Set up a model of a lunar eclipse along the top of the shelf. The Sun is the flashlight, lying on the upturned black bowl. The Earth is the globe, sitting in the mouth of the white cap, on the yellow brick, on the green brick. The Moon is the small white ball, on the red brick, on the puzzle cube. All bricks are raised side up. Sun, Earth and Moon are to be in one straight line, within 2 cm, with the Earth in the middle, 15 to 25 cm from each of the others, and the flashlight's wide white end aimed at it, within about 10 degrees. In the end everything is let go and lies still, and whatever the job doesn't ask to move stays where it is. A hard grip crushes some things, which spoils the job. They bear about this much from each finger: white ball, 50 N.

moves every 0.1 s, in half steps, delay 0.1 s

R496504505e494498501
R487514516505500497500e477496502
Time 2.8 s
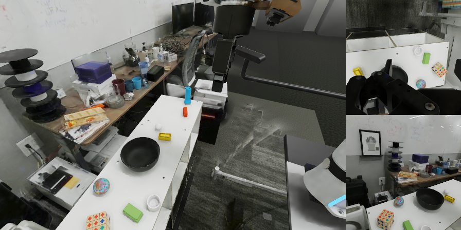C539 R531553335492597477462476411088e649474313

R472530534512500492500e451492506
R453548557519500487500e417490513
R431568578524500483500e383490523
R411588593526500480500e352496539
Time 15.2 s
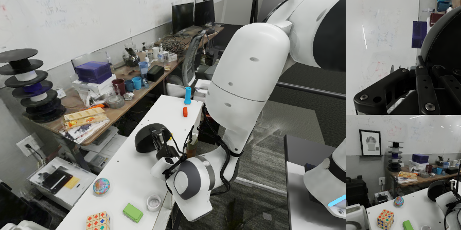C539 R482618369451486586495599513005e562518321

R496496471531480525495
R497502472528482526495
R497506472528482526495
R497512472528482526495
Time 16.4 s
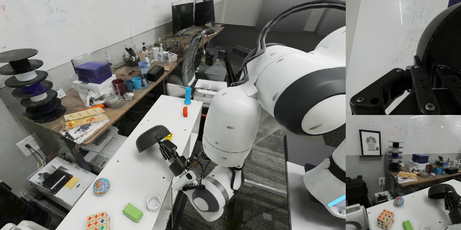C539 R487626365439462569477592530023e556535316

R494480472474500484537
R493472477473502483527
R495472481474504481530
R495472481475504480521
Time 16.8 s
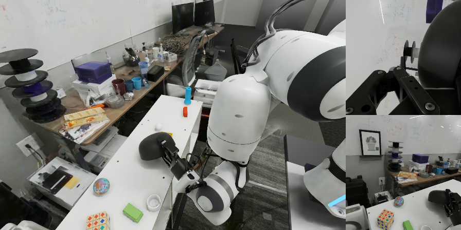C539 R488629362435479573487598516062e558527316

R495476481475504480525
R495480478477502481515
R494486479478502480515
R491490480478502480507
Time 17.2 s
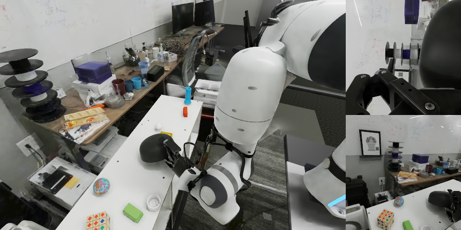C539 R490632361434496575497600503084e562518319

R487498481478502480500
R483502483480500481500
R481506485480500481500
R479510485481500482500
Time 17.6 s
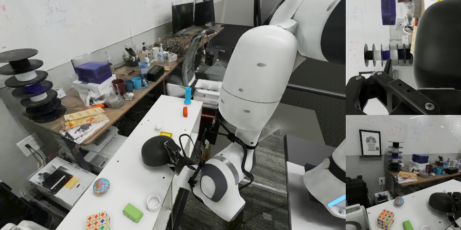C539 R492637360436515575510599489088e565512323

R476512488480500484500
R473508489481498485500
R468496489488498490500
R466490488489498491500
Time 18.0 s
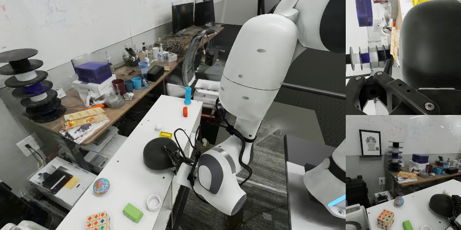C539 R494645360438532572521595476088e567510326

R466488485489498491500
R463484485491498492500
R462480487491500492500
R462482487489500491500
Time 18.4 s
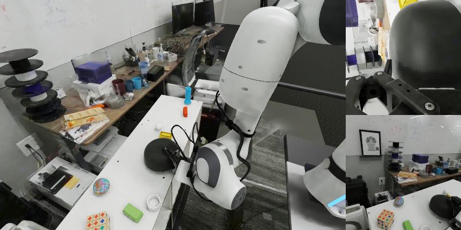C539 R495648359441542569527591468088e569508329

R462482487491500492500
R464486487489500491500
R467488486489500491500
R467486486492502494500
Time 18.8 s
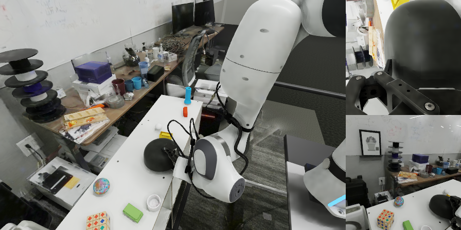C539 R495649358443549566532587463088e570506331

R466484488
R466484491
R465482492
R465482492
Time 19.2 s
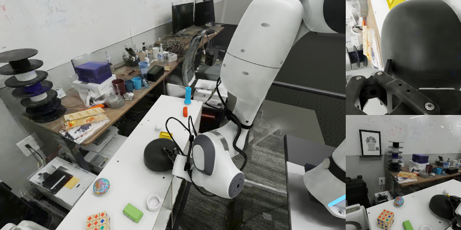C539 R495649357444553564535585460088e571505332

R465482492
R465482495
R474486500
R486492504
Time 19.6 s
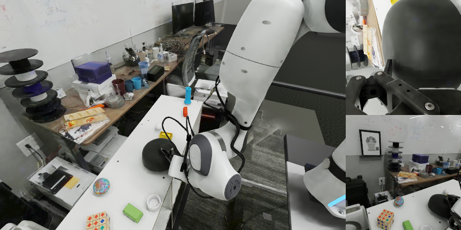C539 R492648356444553564534585460088e571505332

R495498506
R502502504
R502504501
hold
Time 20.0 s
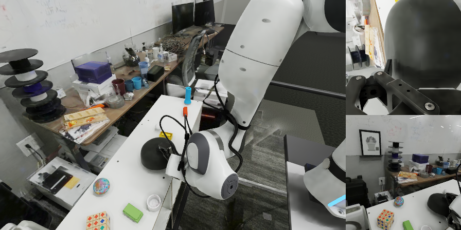C539 R491647356445552565534585460088e571505333

hold
hold
hold
hold
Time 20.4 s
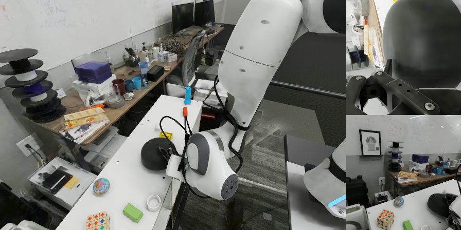C539 R491648356445553565534585460088e571505333

hold
R506498492500500500500
R513500484497500497500
R520500478495500496500
